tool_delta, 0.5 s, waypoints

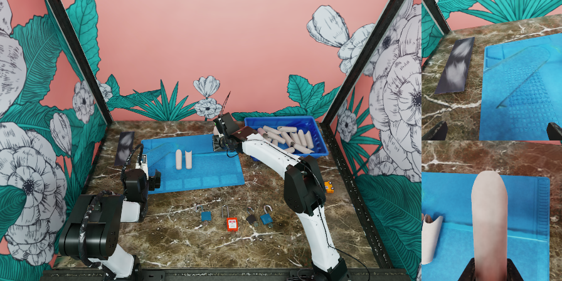R 46 772 618, -22 80 57, 97 13 20, 25. L -268 811 502, -17 43 89, 98 19 10, 96. Camera 891, 1 77 64, 100 -1 0

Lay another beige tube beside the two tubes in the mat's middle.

R468413525499499511483 L500500500
